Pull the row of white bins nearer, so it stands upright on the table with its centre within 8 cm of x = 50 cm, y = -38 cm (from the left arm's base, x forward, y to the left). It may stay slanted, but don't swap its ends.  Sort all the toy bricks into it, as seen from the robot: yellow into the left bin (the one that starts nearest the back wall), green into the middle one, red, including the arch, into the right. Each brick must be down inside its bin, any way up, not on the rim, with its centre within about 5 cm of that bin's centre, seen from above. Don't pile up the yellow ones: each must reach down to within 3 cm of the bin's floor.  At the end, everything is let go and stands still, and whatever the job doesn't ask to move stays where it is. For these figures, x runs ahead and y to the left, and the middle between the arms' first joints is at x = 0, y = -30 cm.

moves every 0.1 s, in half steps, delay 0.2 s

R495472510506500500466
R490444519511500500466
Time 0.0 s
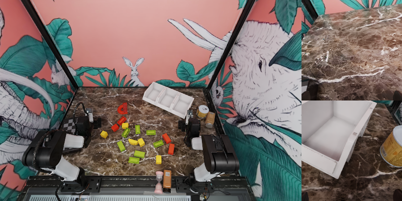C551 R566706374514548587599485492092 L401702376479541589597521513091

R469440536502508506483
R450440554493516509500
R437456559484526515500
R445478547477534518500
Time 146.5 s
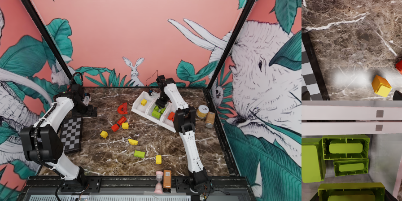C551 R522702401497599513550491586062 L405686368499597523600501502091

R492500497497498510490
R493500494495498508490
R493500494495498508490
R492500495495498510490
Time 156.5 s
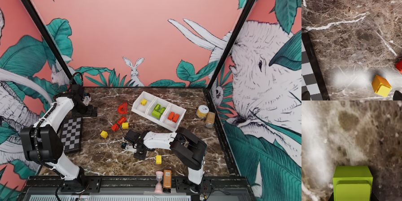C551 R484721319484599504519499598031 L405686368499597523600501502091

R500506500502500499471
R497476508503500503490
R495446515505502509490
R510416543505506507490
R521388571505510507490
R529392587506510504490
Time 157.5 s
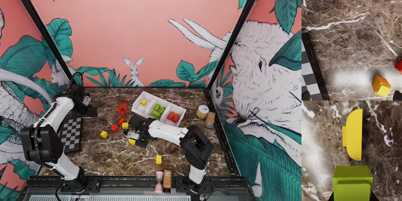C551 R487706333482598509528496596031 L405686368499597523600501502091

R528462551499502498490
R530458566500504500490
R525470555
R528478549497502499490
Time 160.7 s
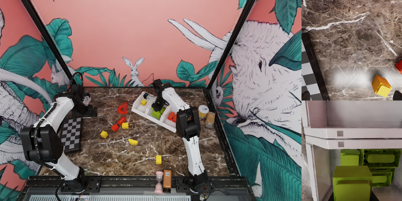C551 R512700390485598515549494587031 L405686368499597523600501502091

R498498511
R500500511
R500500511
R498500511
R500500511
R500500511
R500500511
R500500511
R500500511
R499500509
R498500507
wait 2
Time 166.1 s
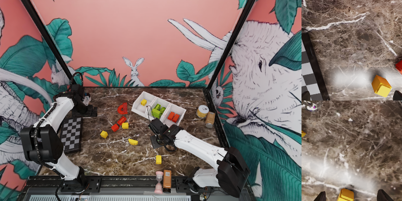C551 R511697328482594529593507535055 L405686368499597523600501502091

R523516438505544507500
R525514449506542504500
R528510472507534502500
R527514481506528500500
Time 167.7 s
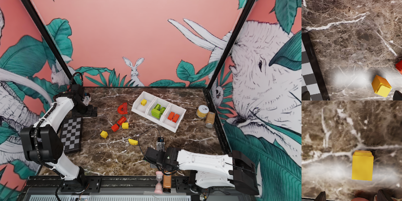C551 R511704306486594532599514503055 L405686368499597523600501502091

R520504507509506495500
R520504507509506495500
R520504507509504495500
R520502507509504495500
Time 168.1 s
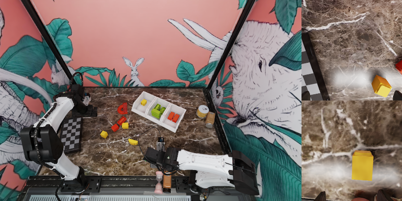C551 R511704306486594532599514502055 L405686368499597523600501502091

R520504507509504495500
R520504507509504495500
R520504507509504495500
R520504507509504495500
R520504507509504495500
R519502505507504497500
R514500503506502498500
R507496502
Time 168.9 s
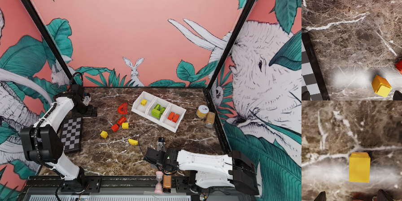C551 R512705307489593535599512501055 L405686368499597523600501502091

R504498500
R504498499
R504500499
R504500499
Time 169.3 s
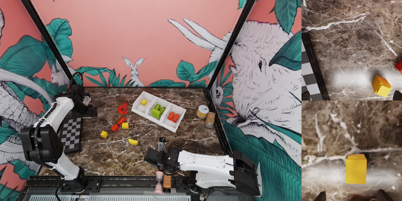C551 R513704307489593536599512501055 L405686368499597523600501502091

R504500499
R504500499
R504500499
R504500499
R504500499
R503526507496502491500
R502552516494504483500
R502570523492504479500
R501570525491502482500
R495554521492498490500
R490544519493496494500
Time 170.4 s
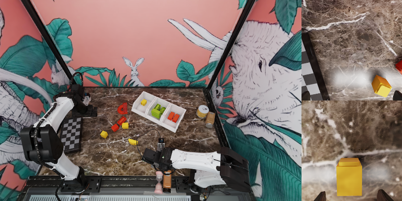C551 R515712309500594533600501498055 L405686368499597523600501502091

R489528511495496498460
R491516504494496502460
R492508501495496504464
R494506500495498504470
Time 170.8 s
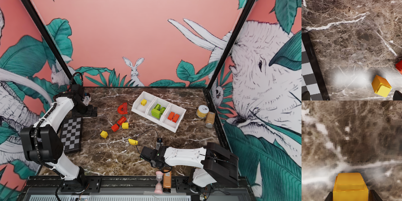C551 R515718311505595531600495498034 L405686368499597523600501502091

R493506498495498504470
R495506498494498502470
R487486516498496505490
R480466531500494506490
R472454556502488506490
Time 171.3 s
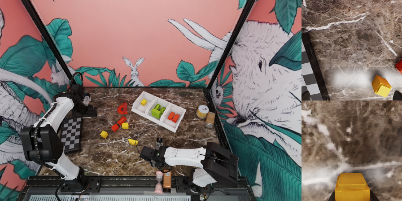C551 R515718312505595532600496499031 L405686368499597523600501502091

R464446574503480507490
R465450580504474505490
R468460579503468501490
R468466577503464497490
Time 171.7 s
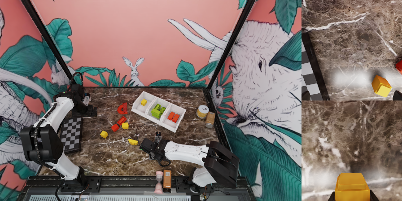C551 R512712321501594534600498501031 L405686368499597523600501502091

R466468579504464499490
R464466585506462500490
R461466588507462502490
R457466589509460501490
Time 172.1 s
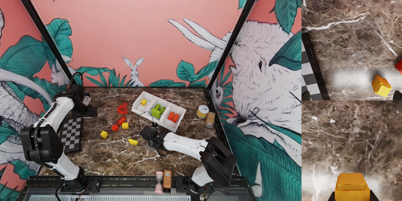C551 R509707333499593537599496513031 L405686368499597523600501502091

R456466592509460501490
R457466594511460502490
R458466596511460502490
R458466596513460501490
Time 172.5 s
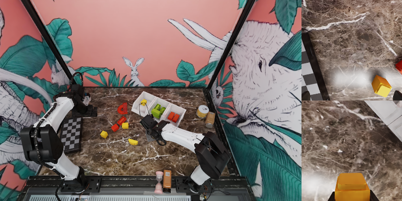C551 R506703346496592539596493527031 L405686368499597523600501502091

R455466599513460501490
R454468597514460503490
R456468598516460502490
R459470599515460501490
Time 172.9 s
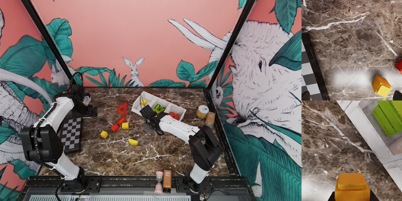C551 R502698361491590543590488543031 L405686368499597523600501502091

R457468600515460501490
R456468603517462500490
R457472600517462500490
R458474598517462500490
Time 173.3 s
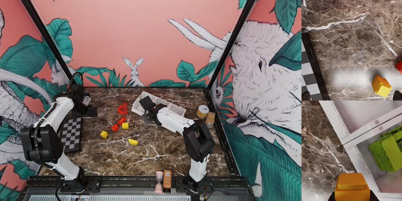C551 R498695373488588546583483554031 L405686368499597523600501502091

R461476599515462501490
R461478599515464501490
R463478598515466499490
R464486591514466497490
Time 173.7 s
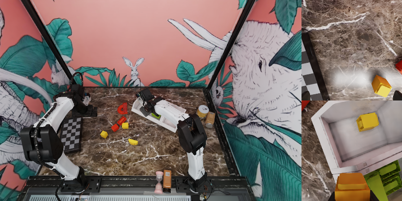C551 R493692390482584551572476565031 L405686368499597523600501502091

R467492581512470498490
R471498569510472498490
R476500559506476500490
R479500547504480500490
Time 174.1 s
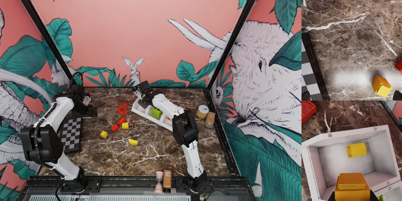C551 R489690402479581554564470570031 L405686368499597523600501502091

R481504540503482501490
R483508532503484501490
R484512530501486502490
R485512527501488502490
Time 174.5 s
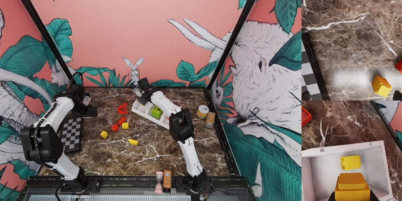C551 R487690408477580555558466574031 L405686368499597523600501502091

R487510527501488504490
R487510527501490504490
R487508527501490504490
R489508526502490506490
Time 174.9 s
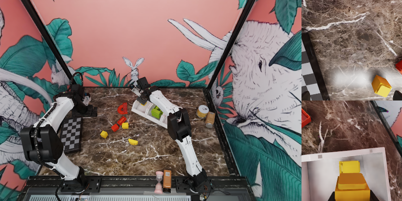C551 R485691410476581554555465576031 L405686368499597523600501502091

R490506519502492506490
R493506516500492506490
R493504516500494506490
R493504516500494506490
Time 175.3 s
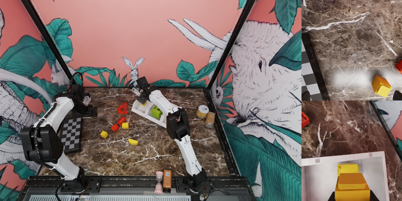C551 R484692412476580555553464577031 L405686368499597523600501502091

R493504516500494506490
R493504516500494506490
R493504516500494506490
R493504516500494506490
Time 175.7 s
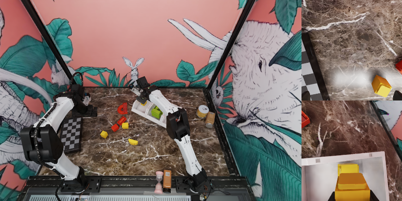C551 R484692412476581554553464577031 L405686368499597523600501502091

R493504516500494506490
R493504516501494508490
R495504515501496508490
R495504515501496508490
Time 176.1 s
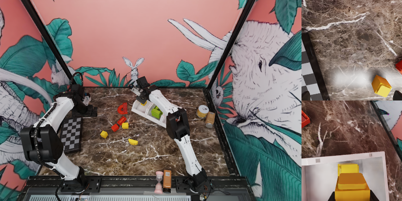C551 R484692412476581554553464577031 L405686368499597523600501502091

R493506516502496506490
R493504516503496507490
R493504516503496507490
R493504516503494507490
R493504516503496507490
R493504516503496507490
R493504516503496507490
R493504516503496507490
R495504515501496508490
R494506513500496506490
R495508510
R494508507
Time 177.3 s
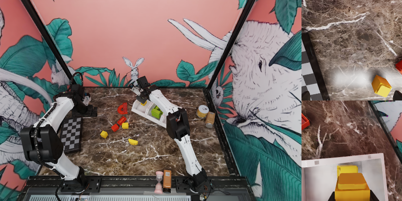C551 R484691413474580554553465577031 L405686368499597523600501502091

R492504507
R492502507
R494502507
R484522504498494501490
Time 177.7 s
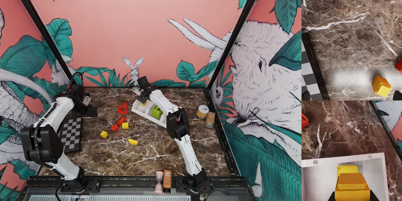C551 R484692413474580554553465577031 L405686368499597523600501502091

R476542499496490500490
R470568494490490497490
R467584491488488496490
R474560493491490499490
R470554490492490501490
R468548489494490500490
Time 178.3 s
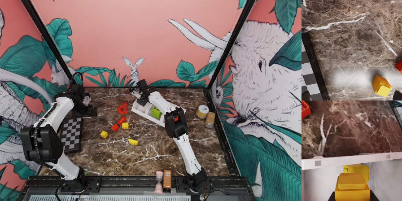C551 R484705412477585547550469581031 L405686368499597523600501502091

R470552488494492500490
R473560485490492497490
R477542490493492498514
R480520493496494501514
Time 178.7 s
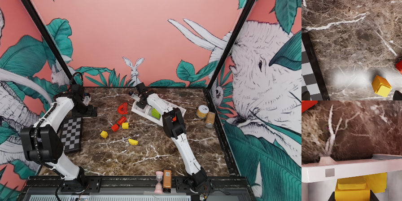C551 R482711411477587544549471582031 L405686368499597523600501502091

R482500498500494504512
R482492498501494504500
R482492498501494504500
R483490500501496504500
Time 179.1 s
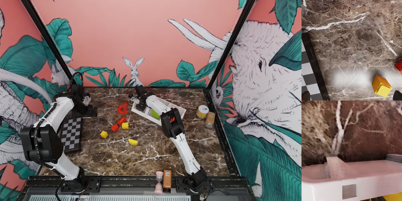C551 R482716410478588542548473583043 L405686368499597523600501502091

R482462503507496506512
R483432506513496510512
R483402511516496513507
R483400511516496513500
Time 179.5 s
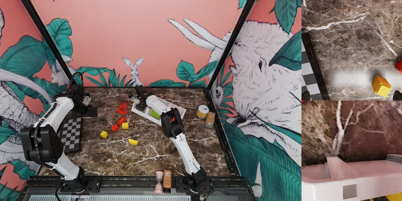C551 R482716410478588542548473584051 L405686368499597523600501502091

R485384512518496514500
R490376513520498514500
R509370501518500514500
R526366490517502515500
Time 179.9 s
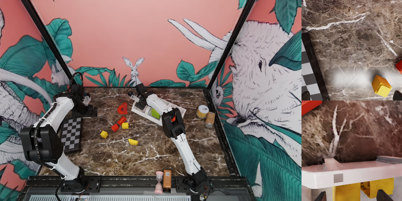C551 R481710411476586545548471582055 L405686368499597523600501502091

R532380483514502514500
R547406478507510512500
R560436472499516513500
R570458460490522513500
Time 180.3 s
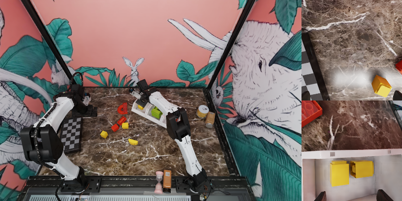C551 R485696408473583549550468580055 L405686368499597523600501502091

R549464470494518511500
R549458470494520513500
R552456463492522514500
R567458451490526513500
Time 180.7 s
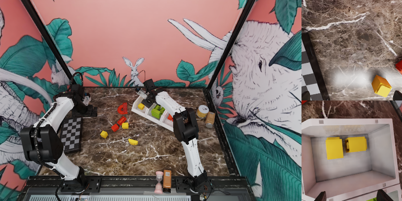C551 R495693403477585548558473577055 L405686368499597523600501502091

R552456467494522513500
R553458465494524511500
R554466458490526513500
R563474448487528509500
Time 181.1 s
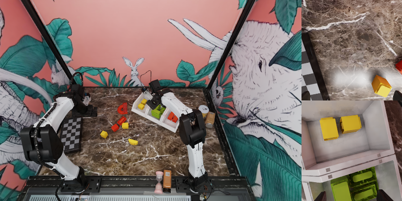C551 R505690397480586546567478571055 L405686368499597523600501502091

R573470446485532510500
R576466447487534511500
R570468447487534511500
R570472443487534509500
